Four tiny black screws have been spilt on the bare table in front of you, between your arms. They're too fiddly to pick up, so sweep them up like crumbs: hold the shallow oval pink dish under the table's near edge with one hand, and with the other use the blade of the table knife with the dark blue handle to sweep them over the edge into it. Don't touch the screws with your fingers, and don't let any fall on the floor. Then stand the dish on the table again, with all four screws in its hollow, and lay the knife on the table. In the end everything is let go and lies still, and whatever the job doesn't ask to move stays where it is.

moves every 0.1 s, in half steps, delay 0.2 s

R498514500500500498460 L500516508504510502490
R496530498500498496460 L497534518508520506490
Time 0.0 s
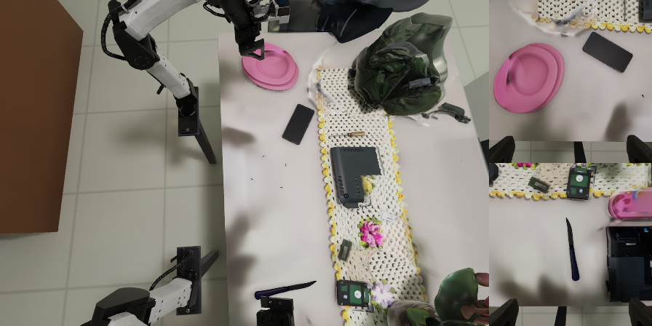C576 R527649198546589502505500400094 L513648376546589502507499400094

R492556498500496492475 L497562530513538511494
R490562498501494486495 L498576540517554513500
R492568498501492478500 L502586542517568513500
R500572498501490474500 L508588542519576511500
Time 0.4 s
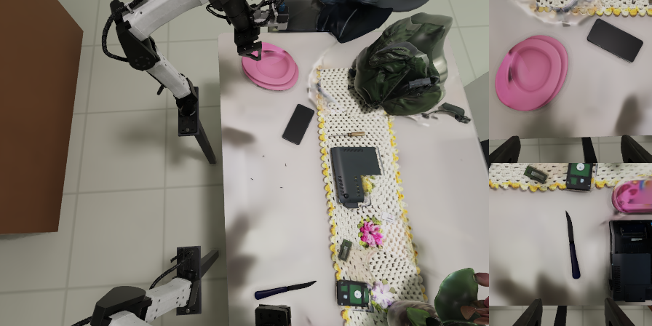C576 R525658198543590502505500400052 L512655380540592502499503400085

R504576498501490472500 L510592543519580511500
R510576500501488470500 L510594543519582511500
R512576501502486468500 L508594544519584511500
R512574499502486468500 L508594548519584513500
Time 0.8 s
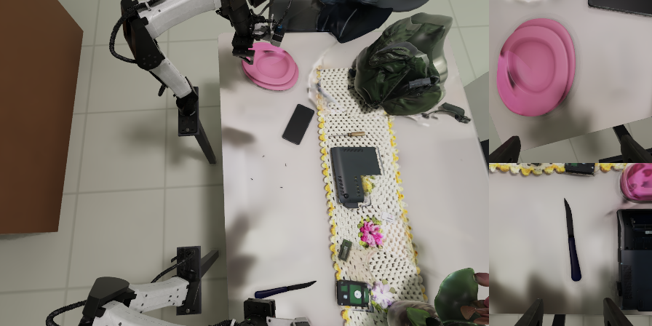C576 R520672197545589503506501400051 L510669387530595500473509404084

R514574499500486468500 L506596550521582513500
R514572499500486466500 L503596554523580513500
R516564501500486468500 L497596556525578515500
R518552501500486468500 L495594558525574517500
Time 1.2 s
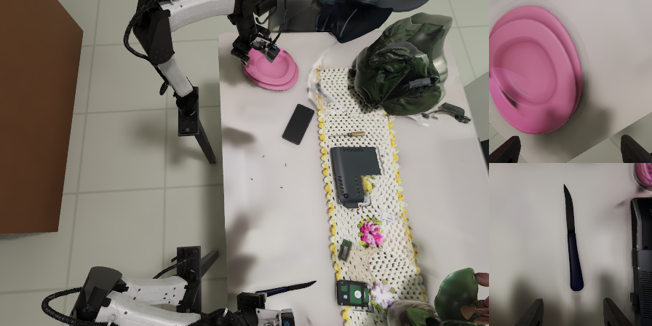C576 R517693196552585506508502400051 L510687395520598498435512425084

R524530501497486470500 L496576550521564515500
R522518501497488472500 L496560540517552513500
R524496501497490476500 L497532526512534507500
R520486503499492482500 L493518514506522504500
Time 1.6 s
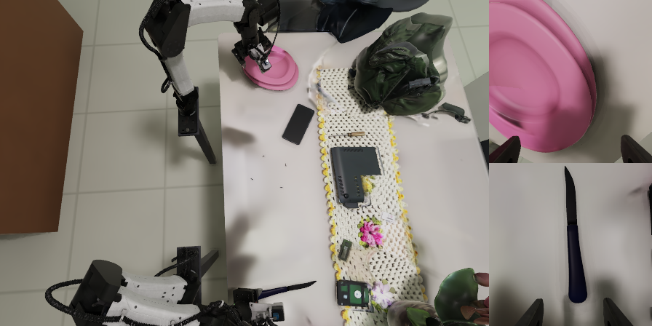C576 R515706196557582508511502401051 L511701403513599503414513451084

R518480503499492484500 L490510506502512504500
R512484505501494488500 L488510501500506506500
R510486504500494490500 L486508497498504508500
R508488506502494492500 L486508497498502508500
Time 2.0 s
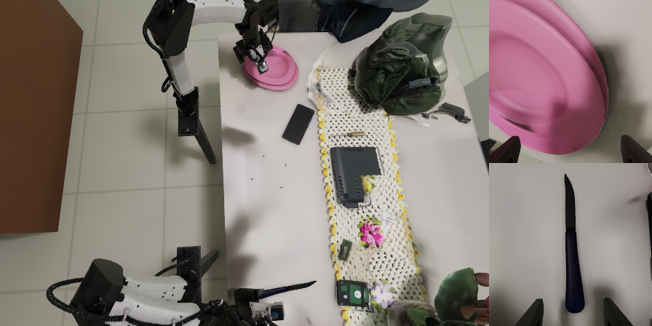C576 R517706195561579508513500401051 L512704406514599506409515462084

R506490504502496492500 L486508495496502508500
R504494504500496494500 L486508495496500506500
R502496502 L488504493496500506500
L490502494
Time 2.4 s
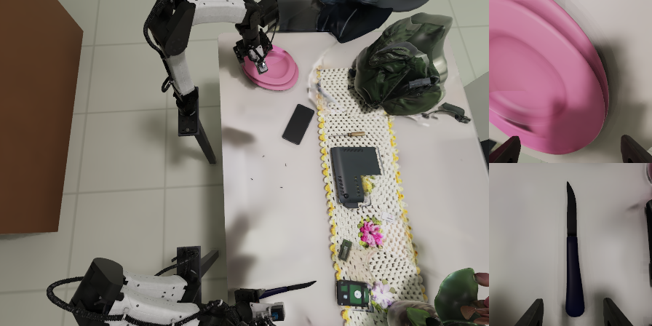C576 R518705196563577510515500401051 L511704406513599507408514463084

R498504502 L490502492
R498504500 L492502494
R498504500 L496500496
hold
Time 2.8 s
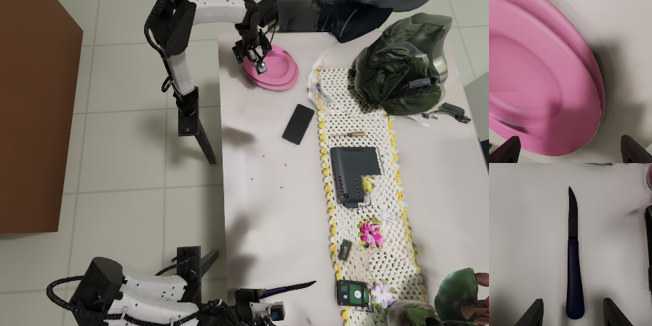C576 R518704196564576510516500401051 L510705406511599505408512463084

hold
hold
hold
hold
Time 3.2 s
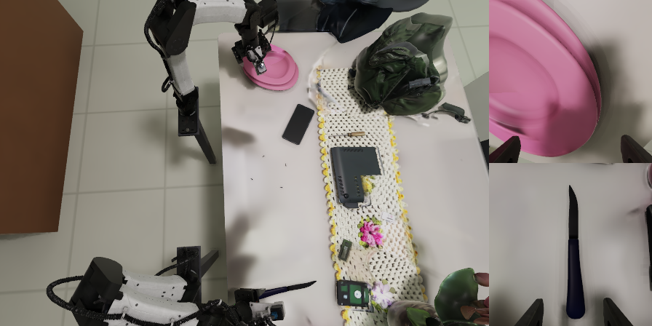C576 R518704196564576511516500401051 L510705405510599505408511463084

R516516501 L502514500
R532530504 L500530498
R554550505 L500554498
R570560503 L506570500
R570562497498508498500 L518570509506500492500
R569556489494510492500 L525564513509498488500
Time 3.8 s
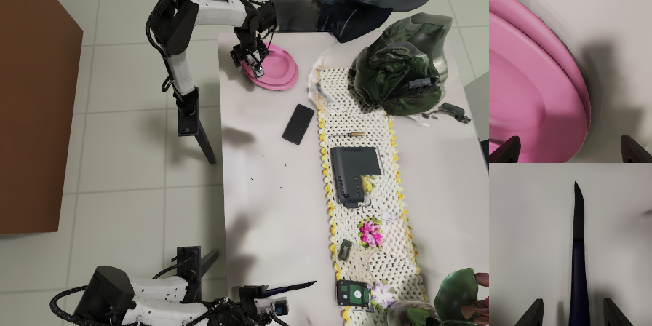C576 R522711198562578514520502402051 L507710403506600502408507462084

R555538487495512488500 L529546519511498487500
R541526486495510488500 L529534519511498487500
R529506487494510490500 L519530513506498490500
R514506491496508496500 L519512513506498490500
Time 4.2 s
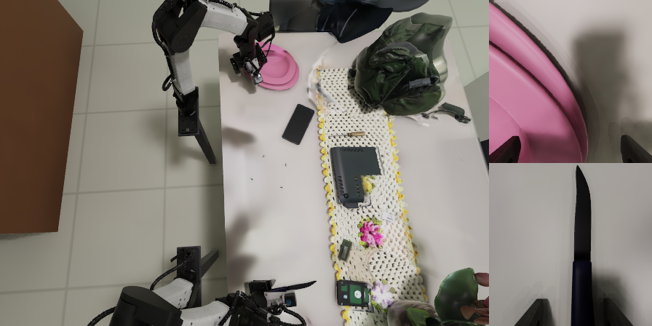C576 R528722199560579514519503402051 L507718403507600502408507462084

R506506494498508500500 L519502513506498490500
R502508494498506502500 L519500511506500492500
R500510496500506504500 L519500511506500492500
R500510496500506504500 L519500511506498492500
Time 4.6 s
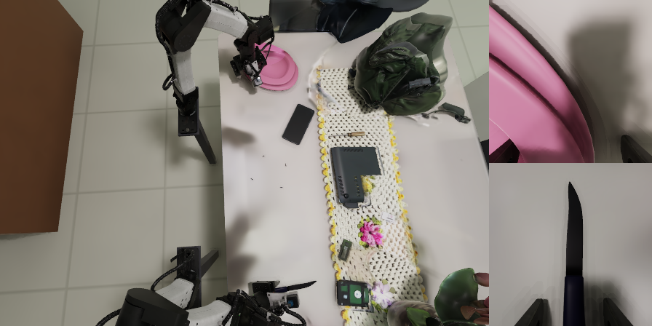C576 R532721198565575512518500402051 L507722403507600503408507462084

R500508498500506504500 L517500511504498492500
R500506498 L515500511504498492500
R498504498500502504460 L515500511504500492460
R496504498500502502460 L516500509504500492460
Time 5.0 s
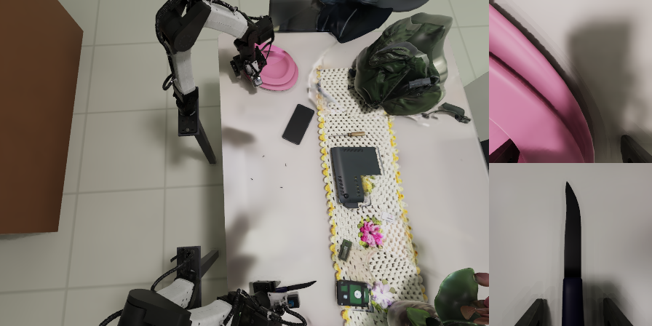C576 R532722198565575511516500401051 L507722403507600503408507462084

R496504498500500504469 L510500504502500496460
R496504498500500504484 L492502492496500504460
R496504500500500504484 L490502492496500504460
R496504500500500504484 L490502492496500504460
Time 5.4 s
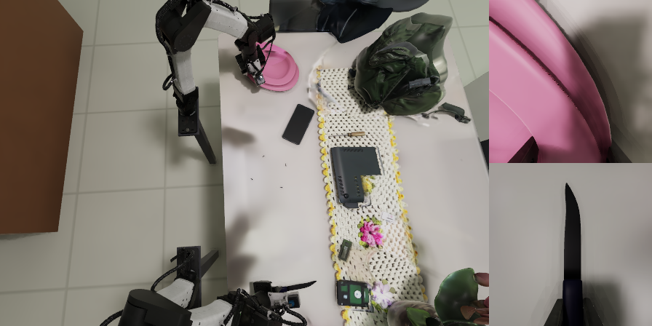C576 R533722198565575511516500401017 L510722406512599507409514462053

R496504500 L490502492
R496504498 L490502492
R496504498 L490502492
R496504500 L492502492
R494504500 L492502492
R494504500 L492502492
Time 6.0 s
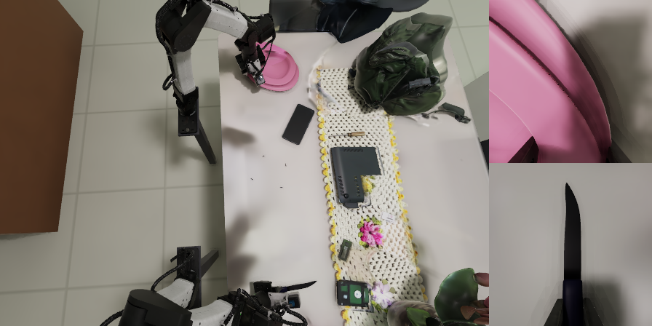C576 R533722198565575511516500401017 L510722406512599507409514462053

R496502500 L492502494
L492502494
L492502492
L492502492
L492502494
L492502494
L492500494
L492500494
L494500494
L494500494
R498490500 L494484492
R498478500 L494468494
R498458500 L487436477498504504490
R504440502 L484408463498508502490
R509424514493490488490 L478416423502520498490
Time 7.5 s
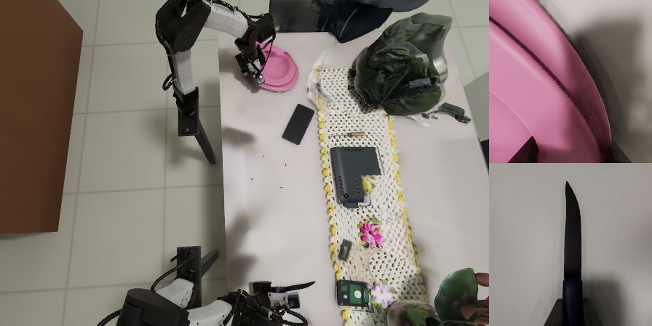C576 R531722198563577510515501401017 L509721405510599505408512462053

R521412527487480477490 L485432397509530488490
R534418542480468463490 L486454377511536483490
R546430546476464455490 L476474371509534484490
R546450550472462455490 L484478375507532482490
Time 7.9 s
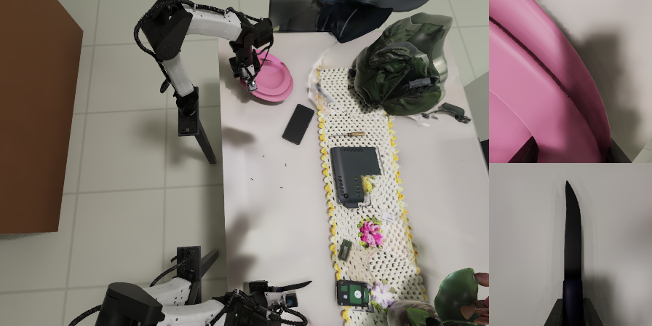C576 R528715200560579509519497402017 L501713389504600500404504474053

R541462554472460453490 L492478377507530480490
R545458554472460449490 L498480376507528478490
R551450555473460445490 L498482374505524478490
R557442557473460443490 L496484372505522478490
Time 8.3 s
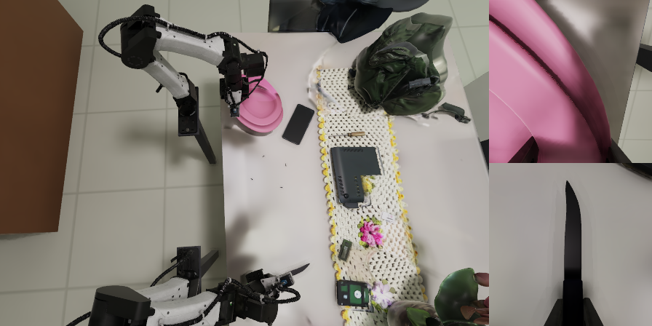C576 R528716208564576513537484408017 L492712364502600498400502499053

R557442559475460443490 L494482370503520476490
R555444561475460445490 L484482371499518474490
R553448563477460447490 L476482373495516474490
R553444569476460449490 L460482376493514476490
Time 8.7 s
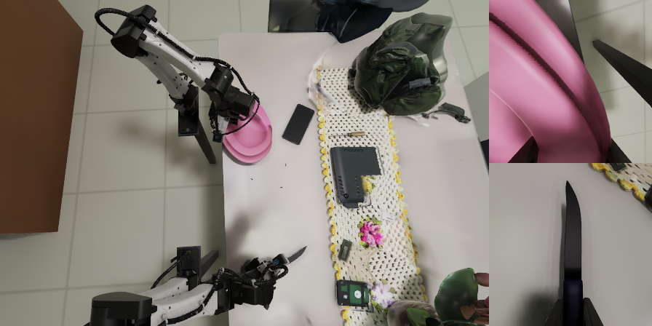C576 R529716216569570516550469419017 L485712344501600500402501521053

R553442569479462447490 L450482375489514477490
R551440573478460449490 L436482381487516477490
R549442572480460449490 L428476380481516477490
R546440576480460449490 L415472390477516479490
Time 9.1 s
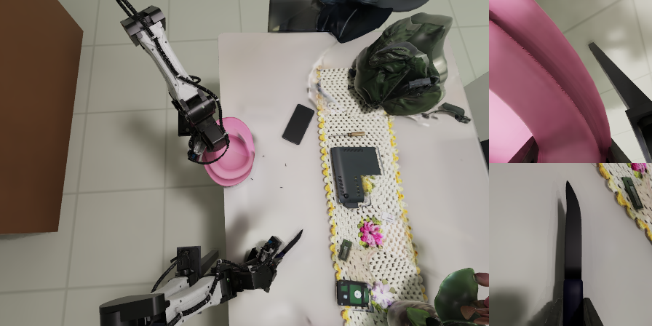C576 R531717226572565522562451439017 L468713325502600504410500544053

R548436580482460449490 L403472397473516483490
R552430585482460449490 L396488415473514487490
R556424587484460449490 L389506427473514489490
R562418593487458447490 L427552430470504491490
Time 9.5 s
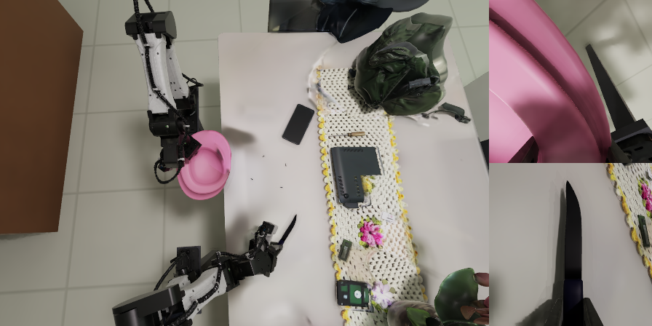C576 R531719235572563528569439461017 L449713317506600506421501561053

R559416595487458447490 L460596426466494494490
R557416599489460447490 L490614423462488496490
R557414599491460447490 L494608416460492498490
R560434579498470452490 L501582406454494500490
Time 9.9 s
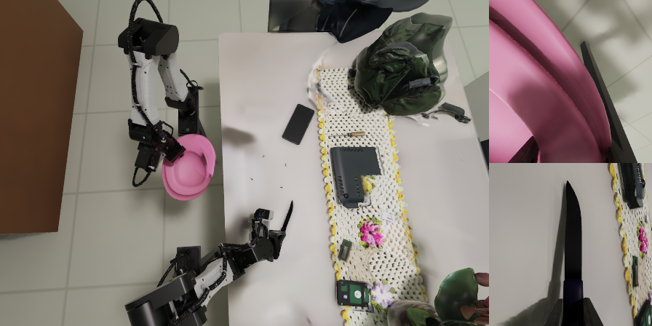C576 R535717246572560534568428484017 L437724319510599511426500568053

R561452559504478456490 L507566406454494502490
R548474538508486466490 L531534407454492502490
R537488528507488476490 L550512410456488500490
R525484521507490482490 L580492418460488498490
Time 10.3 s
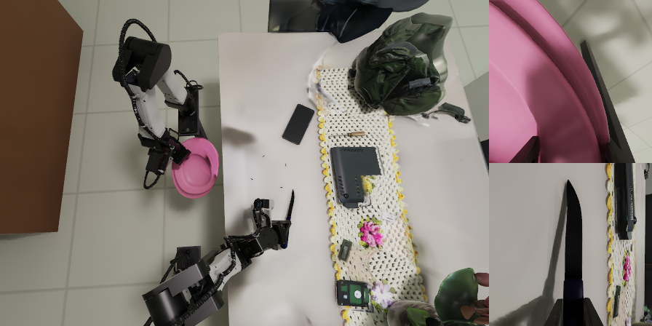C576 R540717254574555539560420498017 L439740320510599511424501565052

R517480521507490484490 L598482429464490496490
R513478517507490486490 L597476433464494494490
R511478517507492488490 L587474432464498492490
R511478515507492488490 L559478435469506488490
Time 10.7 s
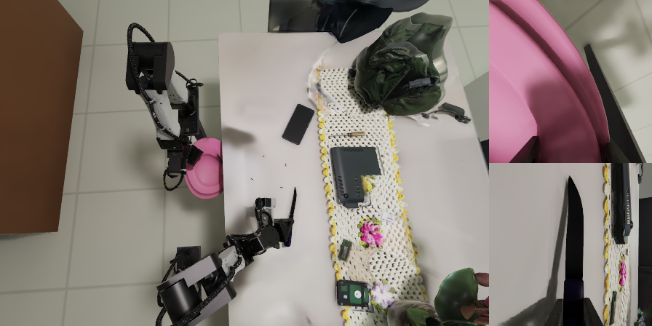C576 R542718255575552540557418499017 L450741319507599509415501553052

R511478515507492488490 L541480436471510487490
R511478515506492490490 L529482433471510487490
R509478514508494490490 L527482433471508487490
R507478514508494492490 L525482433471506487490
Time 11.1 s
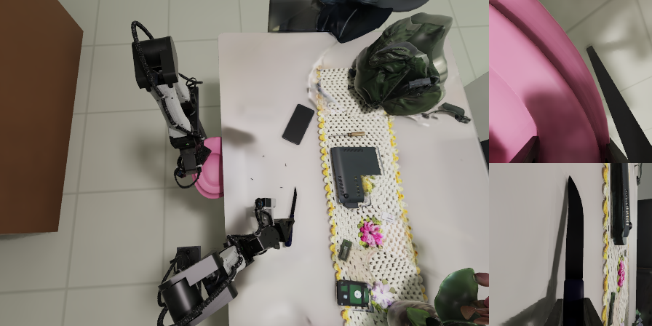C576 R542718255576551541556417500017 L456740319505600507414500552052

R507478512508496492490 L525482433471504487490
R508478508506498492490 L525482435471504487490
R510480506506500492490 L523486443475502487490
R508484504504502494490 L520490455481500489490
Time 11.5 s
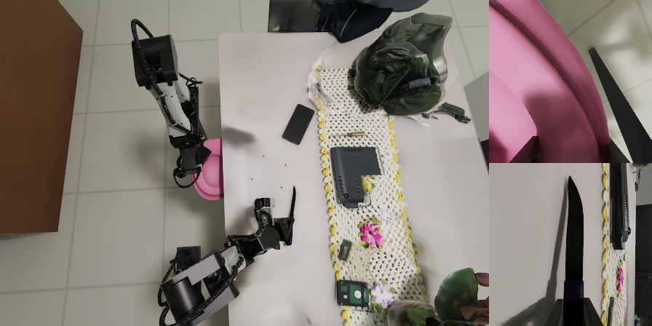C576 R542718256575550544555417501017 L457740317506600504416503553052

R506488502 L516494465486500491490
R504494500 L509496474490500496490
R504496500 L505496482494500498490
R502496500 L503496486
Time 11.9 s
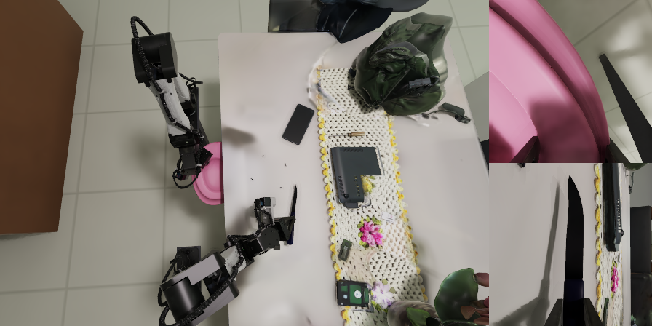C576 R543716257576547545553415500017 L459739313510599497416510554051

L500498492
L500498494
L500498494
L498500496
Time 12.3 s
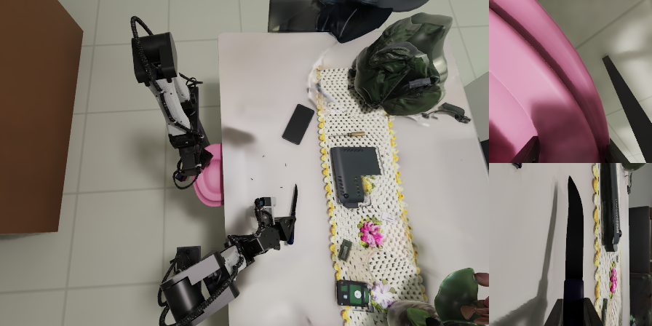C576 R543716257576547545553415500017 L459738312511599496416511554051

hold
L498504508
L498504508
L498504508
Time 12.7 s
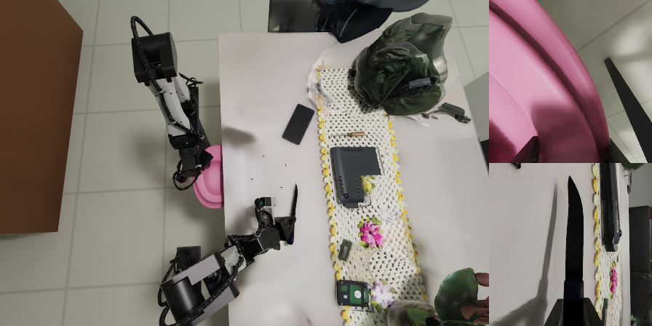C576 R543716257576547545553415499017 L460738310511599494417513554051

L498504508
L498504508
R488508493496502504490 L498504508
R478516491492504508490 L498504508
R467524486489504511490 L498504508
R453534486487504515490 L498504508
R447544483485502519490 L498504508
R445550483485502519490 L496504508
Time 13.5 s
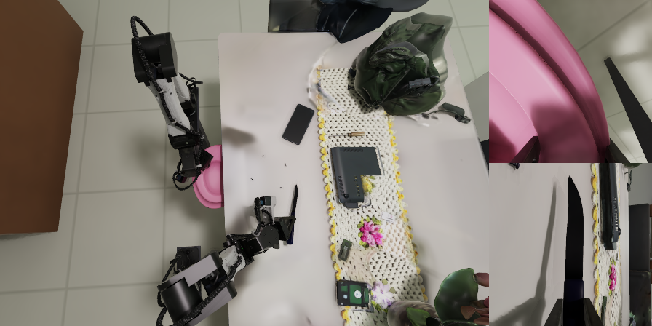C576 R542715257577548543553415499017 L460738310511599494417513554051

R459542484487502515490 L496504508
R469532484489502513490 L496504506
R473530485491500512490 L496504506
R475530485491500512490 L496504506
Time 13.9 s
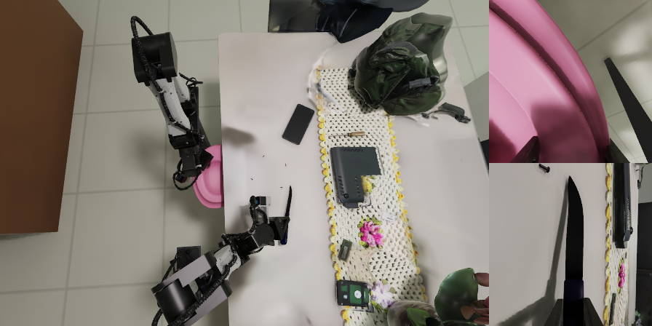C576 R538718257575552541556417501017 L460738310511599494417513554051

R475530487491500512490 L498502506
R475530487491500512490 L498502504
R477530487490500510490
R479530489490498510490
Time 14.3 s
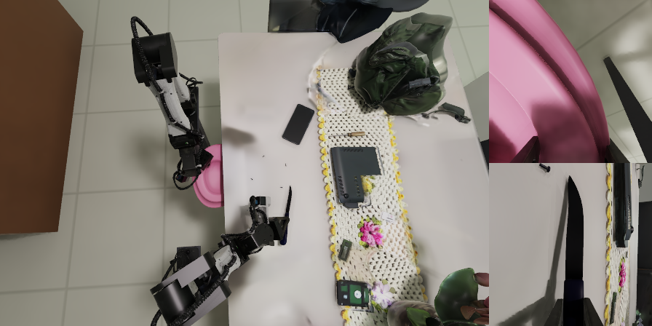C576 R538718256575552541557418501017 L460738311511599495416512554051

R483528489490498510490
R485528489492498510490
R484526491492498508490
R486524491492498508490
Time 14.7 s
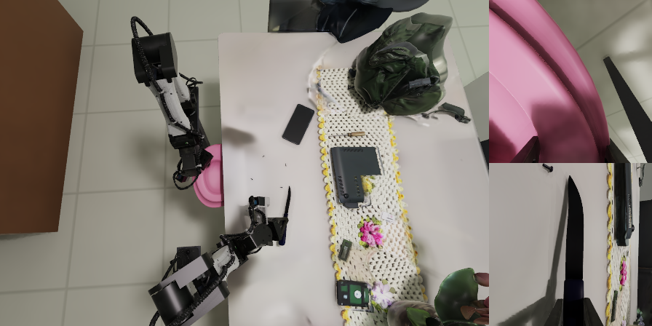C576 R537718256575552540557418500017 L460738311511599495416512554051

R486524491492498508490
R488522493492498508490
R488522493492498508490
R488522493492498508490
R488522493494498508490
R490522494494498508490
R490520494494498508490
R490520494494498506490
R490520494494498506490
R490518494494498506490
R492516496494498506490
R492516496494498506490
R492516496494498506490
R492518496494498506490
R492518496494498506490
R492518496494498506490
R490518494494498506490
R475522487492504508490
R461526482492508510490
R445524485492510510490
R436522491494510508490
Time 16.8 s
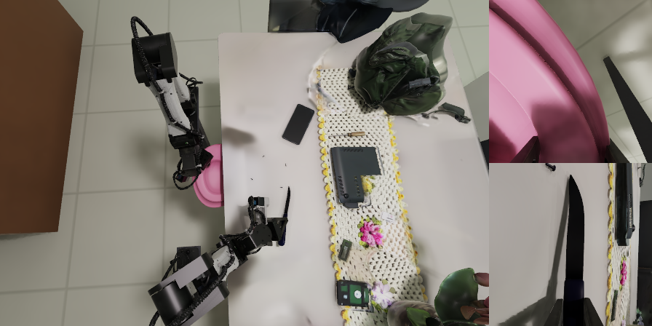C576 R536718256575553540557418501017 L460738311511599495416512554051

R434520499494508508490
R436516503496506506490
R436514505496504506490
R436512507498502506490
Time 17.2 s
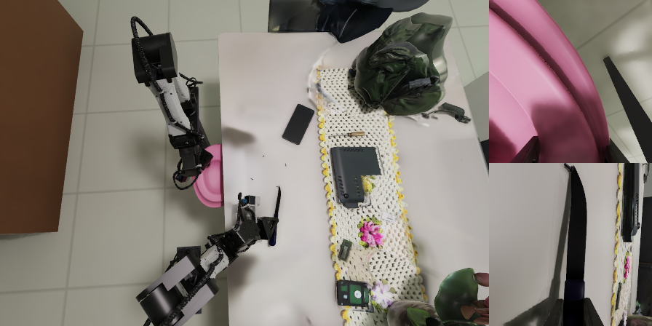C576 R528719256576554536557418502018 L460738311511599495416512554051

R439506509500500504490
R443500511
R443500515506498502490
R441500517506496504490
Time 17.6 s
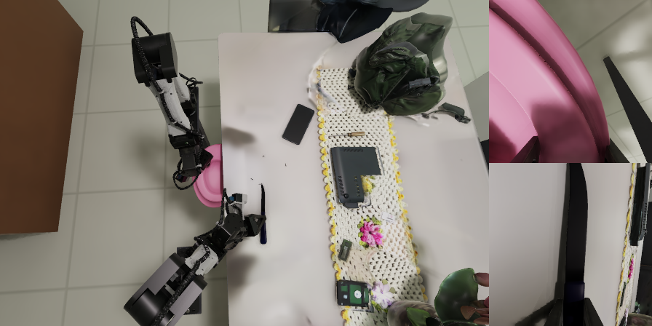C576 R517721258575556535558419507017 L460738311511599495416512554051

R441500517508494504490
R439500519508492506490
R441500517510494506490
R439498517510494506490
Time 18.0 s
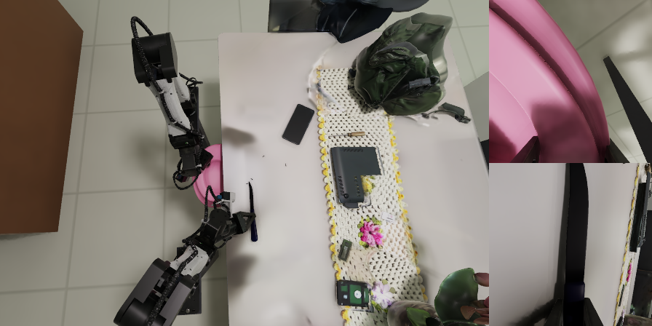C576 R508721260574556537556418512017 L460738311511599495416512554051

R439498519512494507490
R441496519512494507490
R441496519514494507490
R439494521514494509490
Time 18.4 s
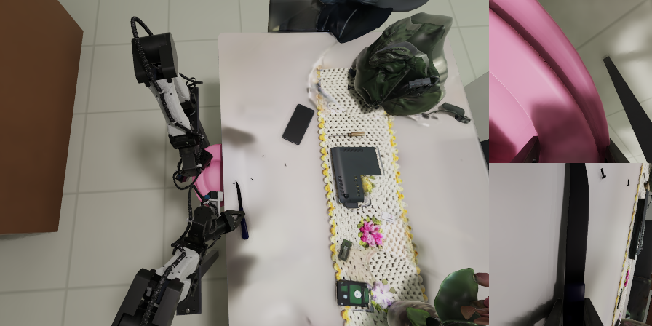C576 R499721261573556539554417516017 L460738311511599495416512554051

R439490523516494509490
R441488527518494509490
R446478533523498511490
R448470546533500516490
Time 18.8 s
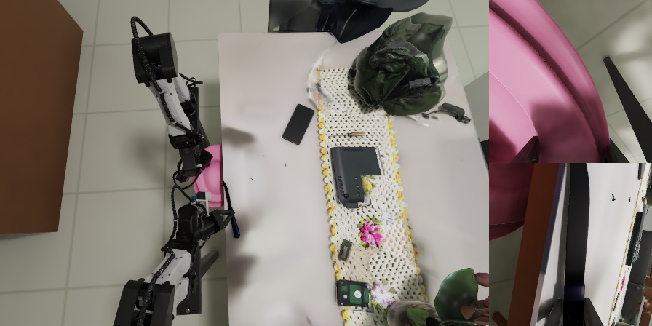C576 R489721262572555542550417524017 L460738311511599495416512554051

R448472546531498520490
R448476546529494521490
R461438560541498524490
R476378591565506523490
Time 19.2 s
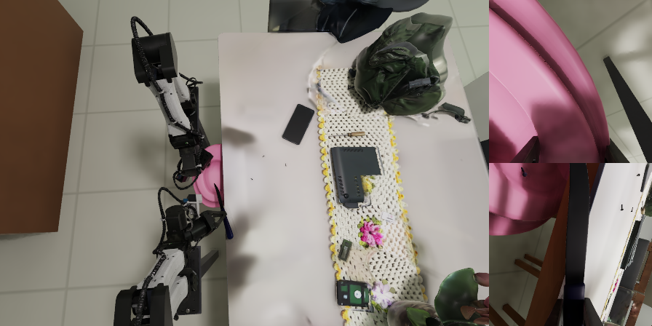C576 R482723259570558541545419536017 L460738311511599495416512554051

R518346623587506520490
R555342639595502519490
R594374621580496510490
R604382621574484502490
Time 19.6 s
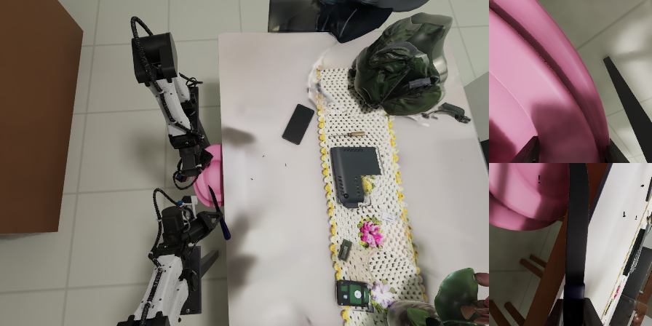C576 R482719260566562543549421537017 L460738311511599495416512554051

R616386624570474493490
R630384626567468487490
R656380628565470481490
R672380625559468477490
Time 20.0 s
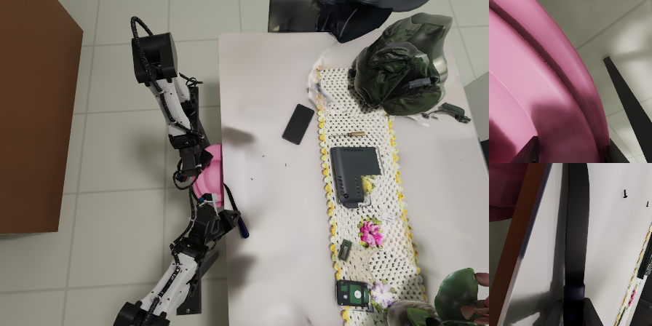C576 R497721261560568542559427534017 L460738311511599495416512554051

R674388621557464479490
R675396611551464478490
R677400603547464476490
R682402593543466474490
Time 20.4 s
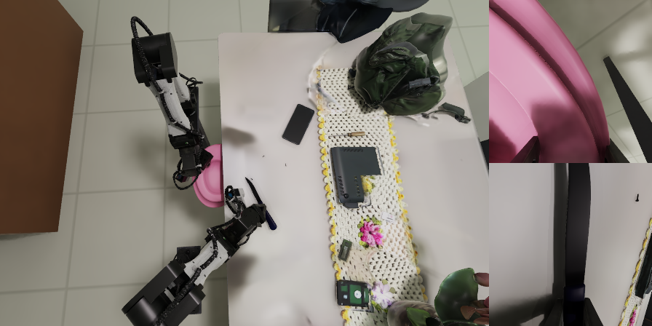C576 R521721268553568551560428534017 L460738311511599495416512554051

R684406587542470470490
R684412581542474468490
R643432569538480470490
R605454555533488472490
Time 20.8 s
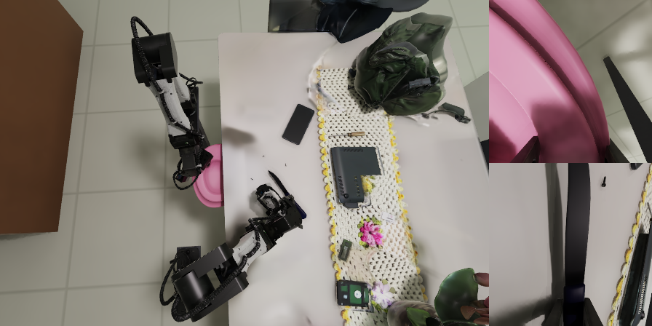C576 R546721276545564562555425537017 L460738311511599495416512554051

R564454539529494477490
R549452530527498481490
R541452522525502485490
R539452522523504485490
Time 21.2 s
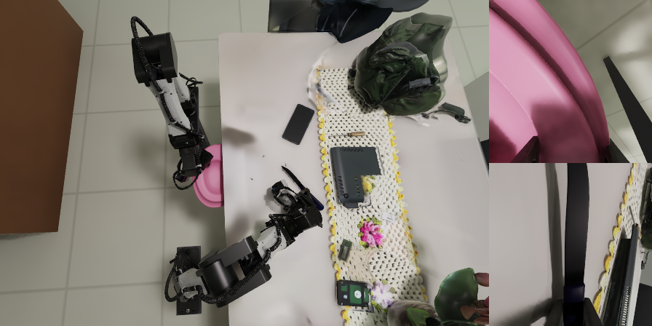C576 R557721281543557570547420536017 L460738311511599495416512554051

R539454522523506487490
R539454520523506487490
R537454518521506487490
R531454516521506489490
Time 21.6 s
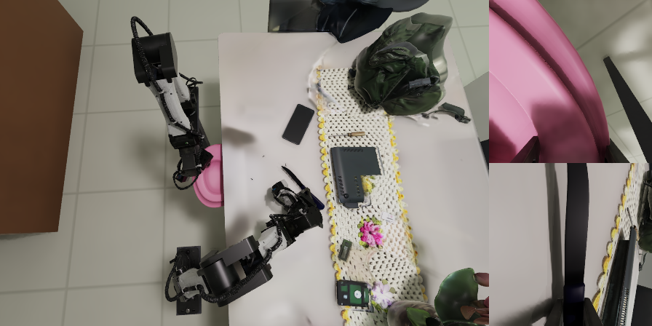C576 R558721282543556571546419536017 L460738311511599495416512554051

R525456511516506491490
R523458511514504491490
R522460509513502489490
R520462509511500487490
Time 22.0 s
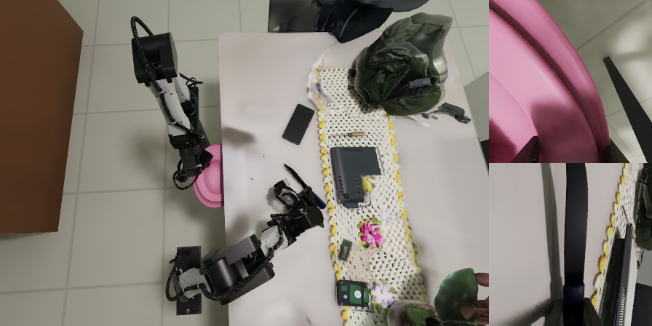C576 R559721283544554572547418532017 L460738311511599495416512554051

R518464509509500486490
R516466509507498484490
R514468509505498484490
R512470509503498486490
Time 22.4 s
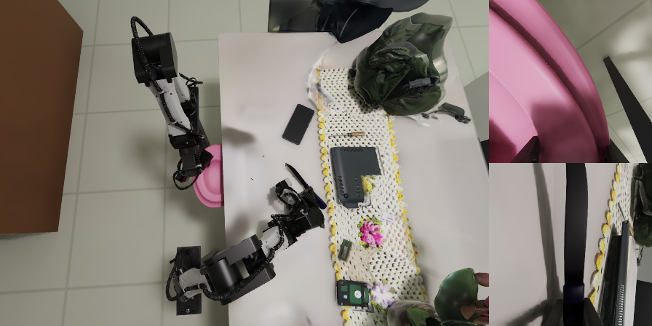C576 R560720283545552573549418529017 L460738311511599495416512554051

R508476506502498490490
R506482504500498492490
R506484504500498492490
R504486504500498494490
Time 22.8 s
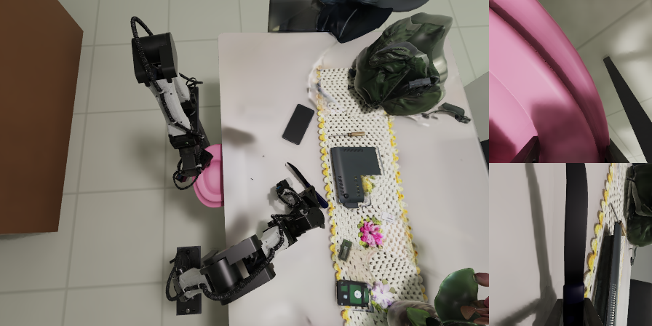C576 R561718283546549574546416527017 L460738311511599495416512554051

R502488504
R500490502
R500492502
R500492502
